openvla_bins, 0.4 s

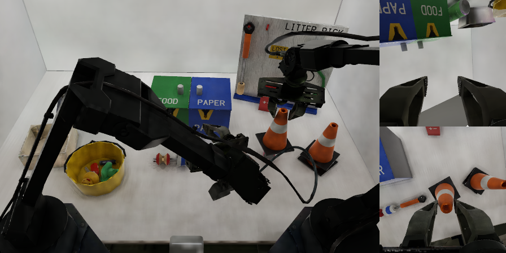R 243 -30 765, 8 53 85, 96 20 -21, 32. L 17 10 697, -48 -49 73, -87 22 -43, 43. Camera 697, 0 -72 -70

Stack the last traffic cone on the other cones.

165 88 85 128 138 137 102 128 128 128 128 128 128 168
